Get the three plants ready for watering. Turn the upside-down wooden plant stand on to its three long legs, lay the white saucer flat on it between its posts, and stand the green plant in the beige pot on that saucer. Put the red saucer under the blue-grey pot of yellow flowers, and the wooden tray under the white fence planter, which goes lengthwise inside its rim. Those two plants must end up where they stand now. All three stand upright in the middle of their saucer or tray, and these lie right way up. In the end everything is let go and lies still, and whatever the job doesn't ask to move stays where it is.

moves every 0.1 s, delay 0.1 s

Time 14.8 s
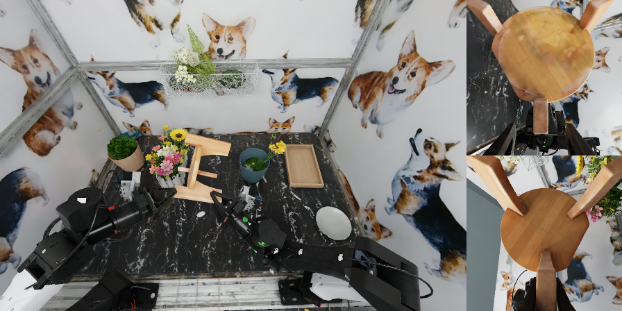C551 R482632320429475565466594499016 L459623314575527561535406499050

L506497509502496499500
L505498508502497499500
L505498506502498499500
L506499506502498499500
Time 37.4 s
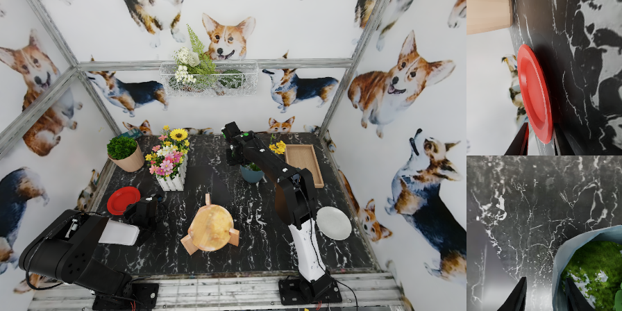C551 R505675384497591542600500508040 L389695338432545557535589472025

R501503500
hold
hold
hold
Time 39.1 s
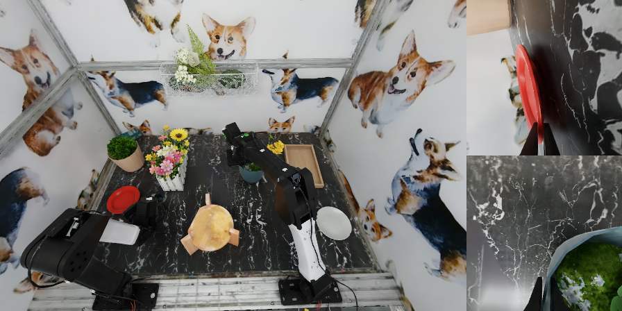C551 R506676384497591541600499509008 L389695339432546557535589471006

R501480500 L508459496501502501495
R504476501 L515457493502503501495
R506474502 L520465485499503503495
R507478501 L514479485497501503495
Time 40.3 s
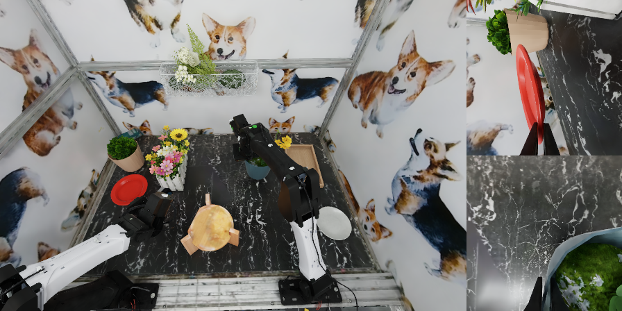C551 R513669385498592539600499508008 L409666334440542568532591473006

R516473502504499500493 L514477486502498505495
R516470502504499500493 L517478487502498506495
R517468502504498500493 L526473489503500506495
R514467501505499500493 L518476491503499504495
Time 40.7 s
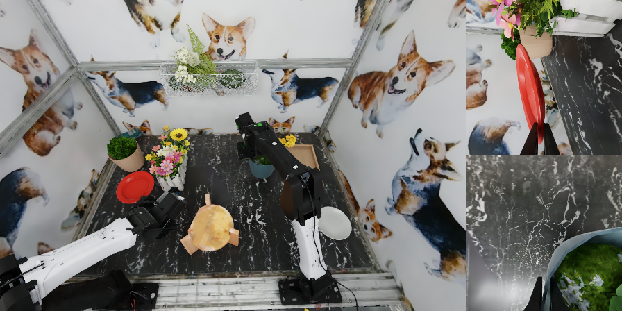C551 R518668387499593537600498508008 L419659332441540570530591473006

R514466502506499501493 L516480494503499505495
R514466501506499501493 L519483498503500505495
R516465502506498501493 L530483503504502506495
R515465501506499501493 L524485502504502505495
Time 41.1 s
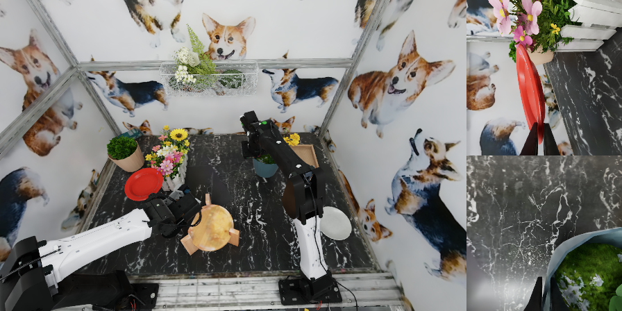C551 R522668388499593536600498508008 L428655332442539572529592473006

R514464500506499501493 L523486505504503505495
R513463500507499501493 L525488506504503505495
R514462500507498501493 L534488510504505506495
R512462500507499501493 L528490508504504505495
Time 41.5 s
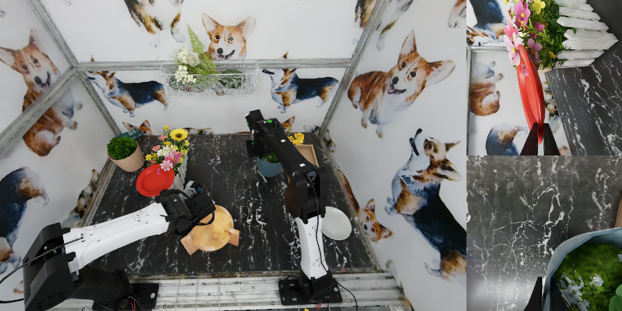C551 R526668388500593536600497508008 L437653334444538574528592474006

R513464500507499500493 L528491508503505505495
R513465500506499500493 L529491509503505505495
R514465500506498501493 L538492512503507506495
R512465500506499501493 L530494509502506506495
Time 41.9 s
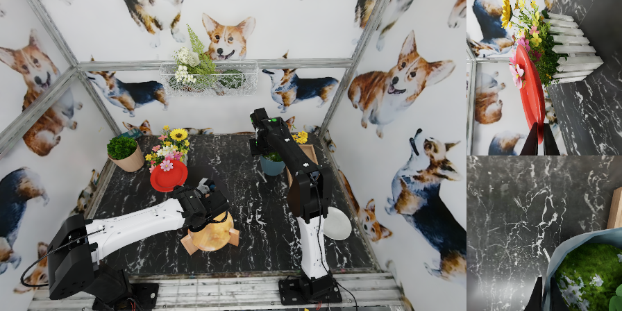C551 R530666389500593536600497508008 L450652338449537577527593473006

R511465500507499501493 L530495510502506506495
R510464500507499501493 L532495512502506506495
R511464501508499501493 L540496514502508506495
R510464500507499501493 L532497510502507506495
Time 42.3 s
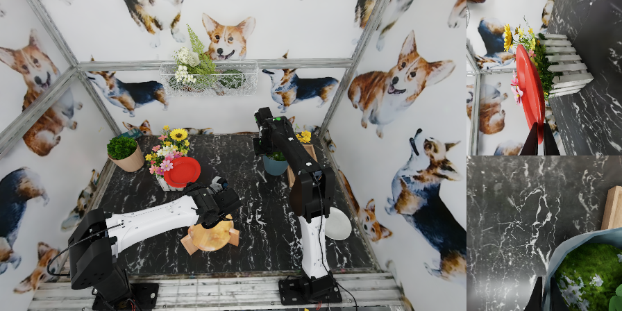C551 R534666390500594535600497508008 L461653342453537580524593471006

R510466500507499500493 L532498511502507506495
R509467500507499500493 L534499513502507505495
R510467500507499501493 L541501516502508504495
R509467500507499501493 L533501512502507504495
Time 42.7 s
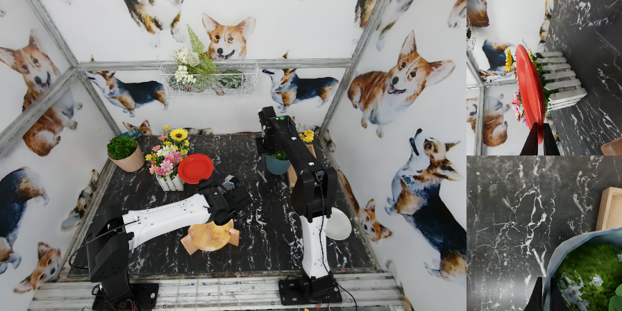C551 R537666390500593536600497508008 L472654346458536583520593470006

R509468500507499501493 L533505512501507504495
R508469500507499500493 L535507514500508503495
R508469500507499500493 L541511517500509502495
R507470500507499501493 L534510513500508502495
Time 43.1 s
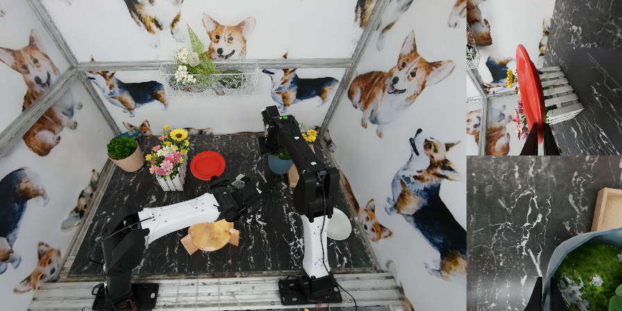C551 R539666391500593536600497508008 L481656351463535586516594469006

R508470500507499501493 L534512513499509501495
R508470500507499501493 L536514514499509501495
R507470500507499500493 L542517517499510500495
R505471500507499500493 L534515514499508500495
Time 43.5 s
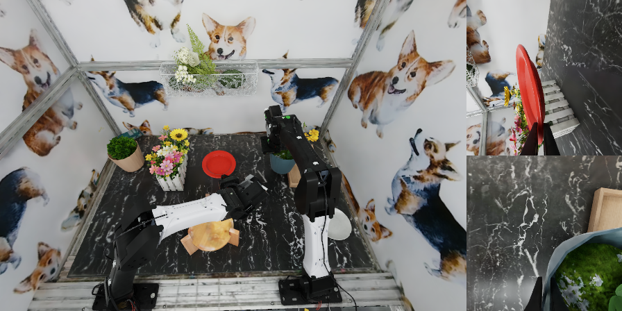C551 R541665391500593536600497508008 L491661356470536588512593466006

R505471500507499500493 L533517513499509500495
R505471500507499500493 L535517514499510499495
R507472500507499500493 L540520517499511499495
R506471500507499501493 L534517514499509499495
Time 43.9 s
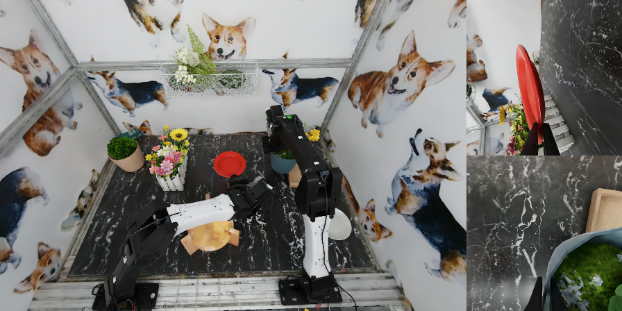C551 R543665391500593536600497508008 L501667360477538590508592463006

R505471500507499501493 L533519513498509499495
R503470500508499501493 L533520514498509498495
R503471500508499500493 L536521515498510497495
R502470500508500500493 L529520513498508498495
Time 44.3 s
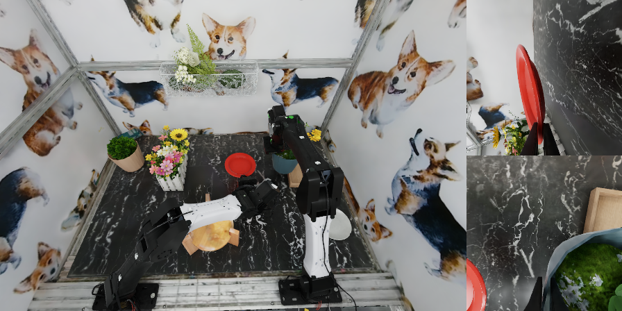C551 R544666391500594535600497508008 L511674364486541590505591460006

R502470501508500500493 L523521510499507499495
R503470502507500500493 L519518508499507498495
R503470501507500500493 L517517507500506498495
R503472501507500500493 L515515507500505498495
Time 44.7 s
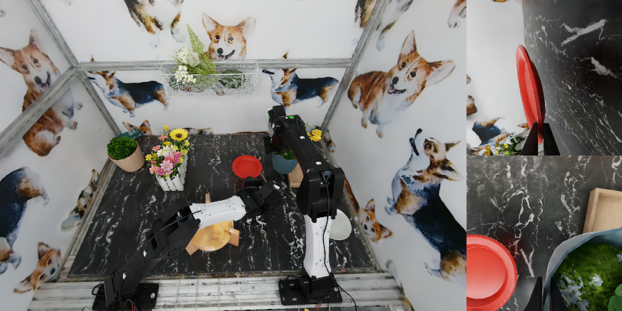C551 R544665391499593536600497509008 L516681366492543590502590457006

R502475501506500500493 L513513506500504498495
R502476501506500500493 L511510505500504498495
R502480501505500500493 L510508505500503497495
R502486501504500500493 L509507505500503497495
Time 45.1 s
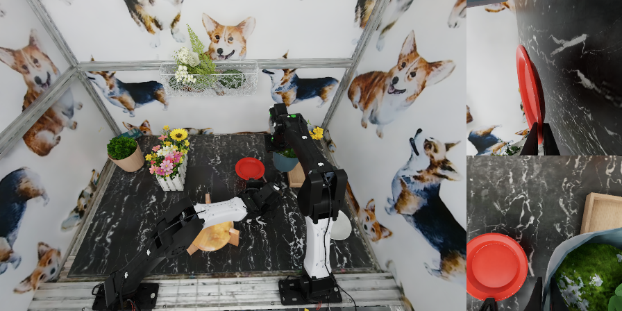C551 R544661391499592539600497509008 L519685367496544590500590456006

R502493501 L509509505500503498495
L509510505500503498495
R501503501 L508507504
R500503501 L506504503
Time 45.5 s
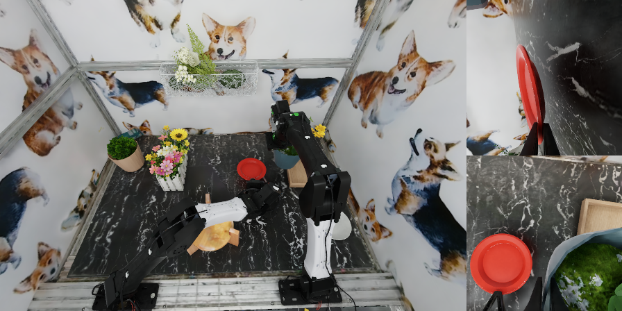C551 R545658391499591542600497509008 L521688368499545589500589455006

R500503501 L505501503
R500503501 L504499503
R500503501 L504500503
R500503501 L503500503
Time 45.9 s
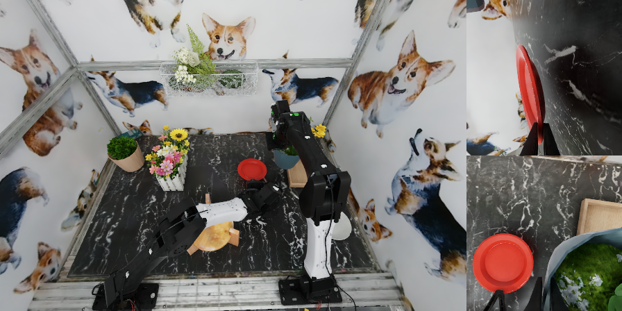C551 R545658391499591542600497509008 L521688368500545589500589455006

R500503501 L503501502
R500503501 L502501501
R500503501
R500503501
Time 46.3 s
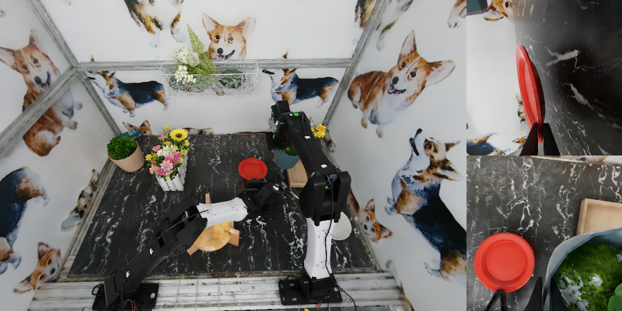C551 R545658391499591542600497509008 L522688369500544590501590456006

R500503501
R500503501
R500503501
R500503501
R500503501 L499505498
R500503500 L499510497
R500503500 L499513496500499501495
R500503500 L498517495
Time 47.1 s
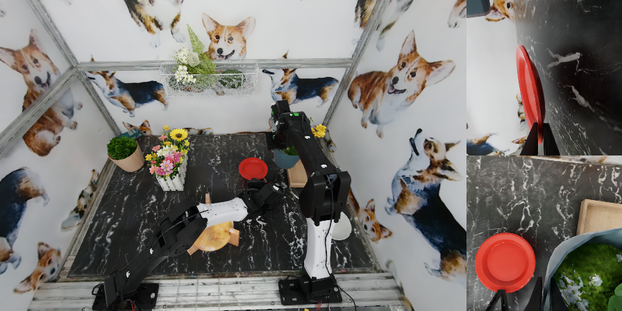C551 R545657391499590543600497509008 L523688369501544590502590456006

R500503500 L497518494
R500503499 L496514495
R500503499 L496512495
R500502499 L496513495
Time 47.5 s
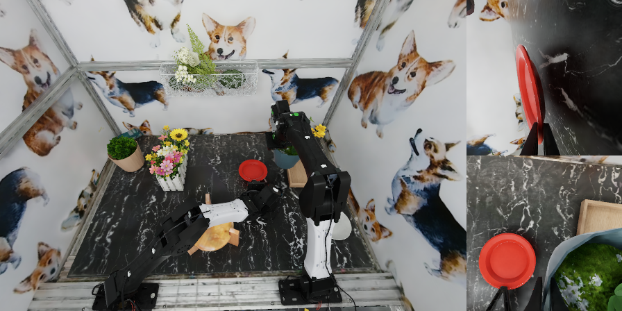C551 R545657391499590543600497509008 L523692369500544590501590456006

R500502499 L496513495
R500502500 L495512495
R500502499 L495510495
L495508495
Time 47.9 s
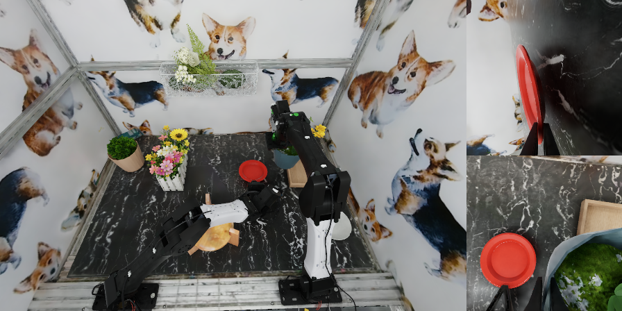C551 R545658391499591542600497509008 L523693369501544590501590456006

L495508495
L495508495
L496506496
L498503497
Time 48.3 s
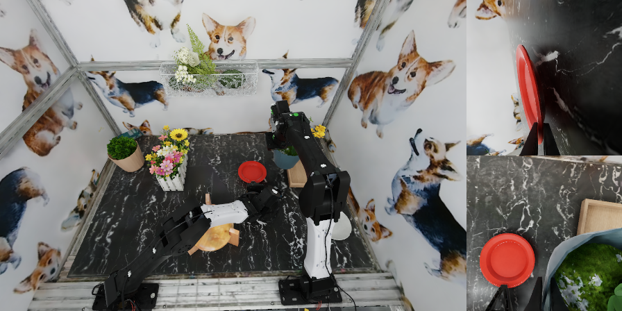C551 R545658391499591542600497509008 L522694369500544590501590456006

L499501498
hold
hold
hold
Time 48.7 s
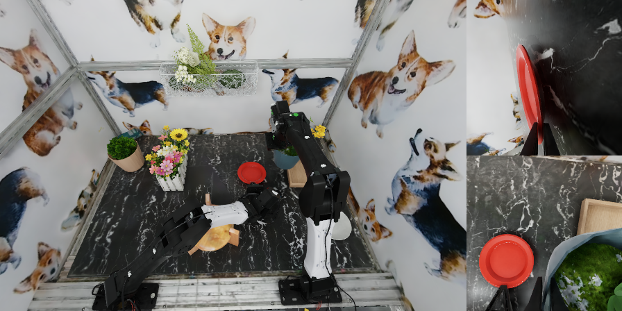C551 R545658391499591542600497509008 L521695368499544590501590456006

hold
hold
L500500500499500500515
L500500500499500500515
L500500500499500500512
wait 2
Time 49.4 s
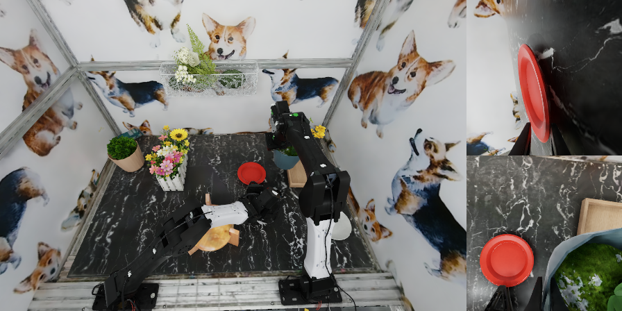C551 R545658391499591542600497509008 L521695368499544590501590456020

hold
hold
L501498501
R492497497500496500493 L502494488
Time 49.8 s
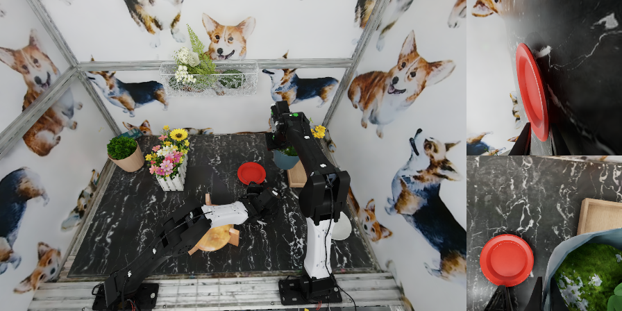C551 R545658391499591542600497509008 L521696367498545589501589455020

R484496494501491500493 L502489475
R479495492501489500493 L495478470498498496500
R475493491502488501493 L486464470496497492500
R472485493504488502493 L481455477495496489500
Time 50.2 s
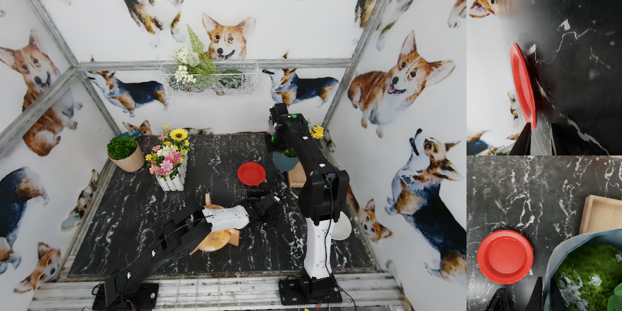C551 R543661390499592539599496513008 L521696361498547588500588453020

R472482494505489503493 L475449488494494486500
R473481495506490503493 L471450496493494486500
R474484494505491503493 L466456499491494487500
R478486495505492503493 L470469500492495490500
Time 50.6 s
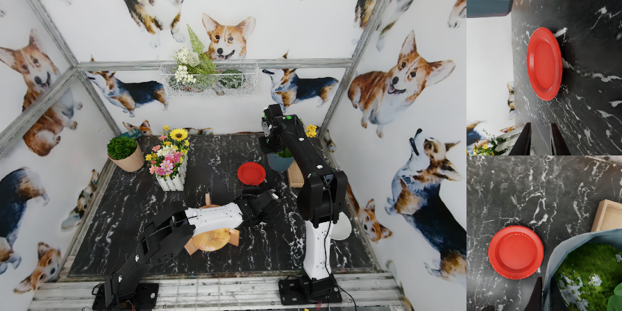C551 R537660388495592539597496522008 L515683357500552586513585449020

R478487496504493503493 L469472497492495490500
R477487497504494502493 L468474494491495490500
R474487497504495502493 L463470492490495490500
R477487498504495502493 L471471494493495491500
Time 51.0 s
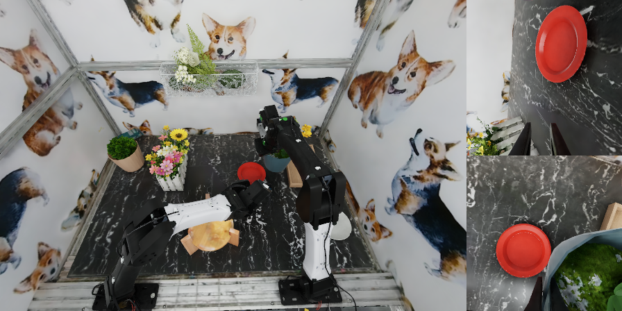C551 R532660386493592539596496527008 L506675357499558581523579443020

R478487499504497502493 L469471492493495490500
R480488500504499502493 L466475488491494490500
R478489501504499502493 L459476485489494490500
R481489502504500502493 L466478488492494491500
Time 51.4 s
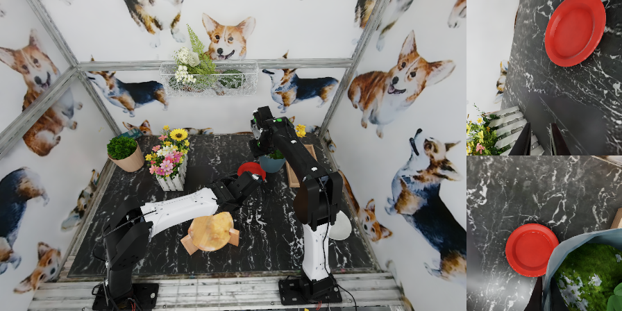C551 R527660385491592539595496531008 L497668355500564577534572440020

R481490503504501502493 L465478487492494491500
R481492504503502501493 L464482485491493491500
R480494504503503501493 L457483483490492491500
R482496503502503501493 L464485487492493492500
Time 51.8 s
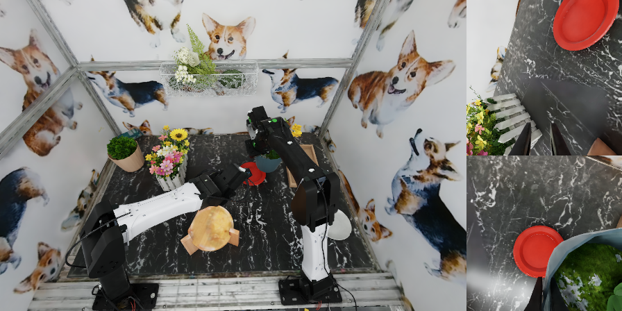C551 R523659384491591540595496531008 L488662353500569573543566438020

R484503502500504500493 L463485489492493492500
R485505503499505500493 L461487490491493491500
R483506503499506500493 L454488490490491491500
R486505501499505500493 L462489490492493492500
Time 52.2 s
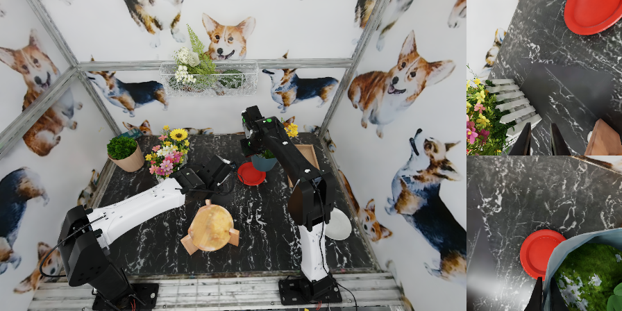C551 R518658385491590542596496529008 L475657352499575567555556438020

R486504500499505500493 L465489494493493492500
R486503500499505499493 L464492497492492492500
R485503501499506499493 L457493502491490492500
R487504500499504499493 L466492500493493493500
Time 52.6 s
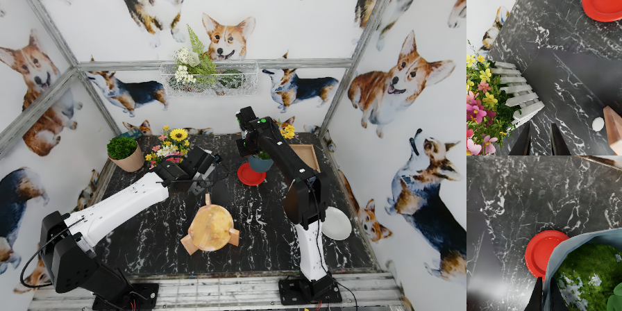C551 R515659385493591542597496526008 L463655353498579561566547441020

R489507499498505499493 L470488503494493492500
R492507499498505499493 L471484507495492490500
R491507501498506499493 L467482511495490489500
R490508500498506499493 L461486515494488489500
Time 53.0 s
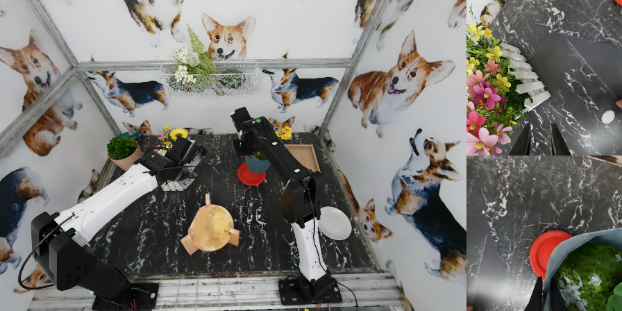C551 R512660385495591541597495522008 L452653356496584555575539446020

R490508500498505499493 L463491515493488490500
R491509499498505499493 L468496514492489491500
R492508499499505499493 L469499515491489491500
R492507499499505499493 L468499514492488490500
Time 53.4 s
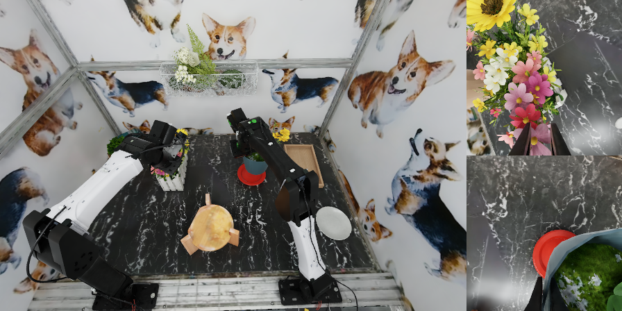C551 R510661385497592540598495519008 L438649364495586551586530459020

R492507499499505499493 L470498513493488490500
R492507500499505499493 L470501514493487490500
R493508500499504499493 L472505517493487490500
R494507500499504499493 L476507517493488491500
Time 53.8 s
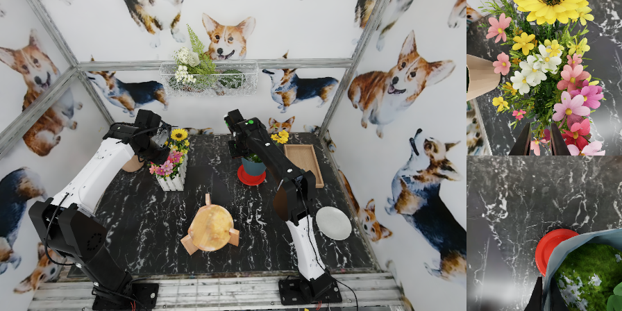C551 R508662385498592540599495515008 L427648371495589545594520472020

R494506500499503499493 L481516518493487490500
R494505500499503499493 L488521517494487490500
R494505499499503499493 L493523516494488490500
R495505499 L497516510496491492500
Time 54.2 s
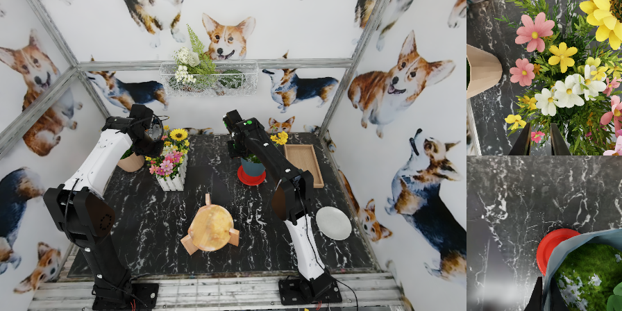C551 R508663385499592539599495513008 L420653378495592539598511486020

R495505499 L499513507497493493500
R496505499 L500511504498493493500
R496505499 L500511506499493494500
R496504499 L499512506499494495500
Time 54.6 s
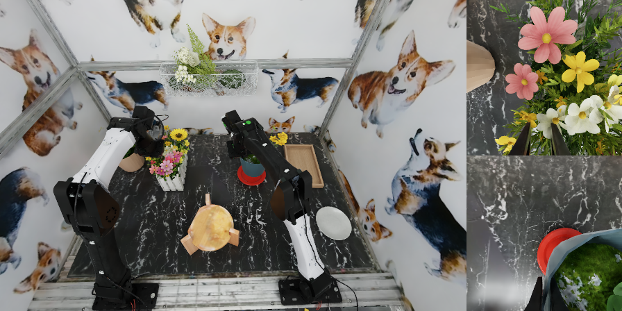C551 R507664385500592539599495512008 L419659381497593535600505494020

R497503500 L499511507500495495500
L500509507500496495500
L499509506500496496500
L500510505500496496500
